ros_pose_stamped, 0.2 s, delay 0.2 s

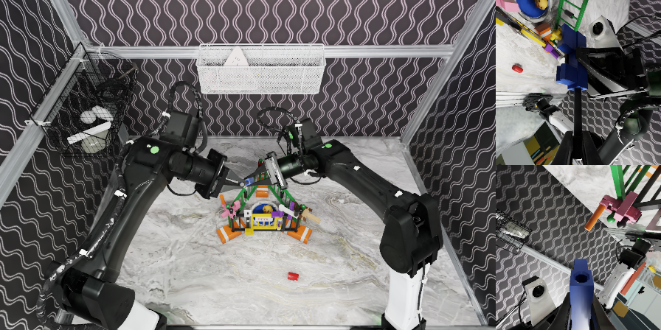R 340 56 254, -16 92 -36, -75 -35 -55, 16. L 285 82 323, 15 -76 -63, 65 -40 65, 11. Camera -125 56 891, 63 1 -78, 0 -100 -1
right_pose: {position: {x: 0.3396, y: 0.0563, z: 0.2538}, orientation: {x: -0.766, y: 0.305, z: 0.299, w: 0.481}}
right_gripper: {position: 0.0158}
left_pose: {position: {x: 0.2852, y: 0.0823, z: 0.3226}, orientation: {x: 0.833, y: 0.346, z: -0.086, w: 0.423}}
left_gripper: {position: 0.0113}

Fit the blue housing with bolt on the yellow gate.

right_pose: {position: {x: 0.3376, y: 0.0583, z: 0.2539}, orientation: {x: -0.767, y: 0.302, z: 0.300, w: 0.480}}
right_gripper: {position: 0.0008}
left_pose: {position: {x: 0.3028, y: 0.0785, z: 0.3040}, orientation: {x: 0.833, y: 0.347, z: -0.084, w: 0.423}}
left_gripper: {position: 0.0093}
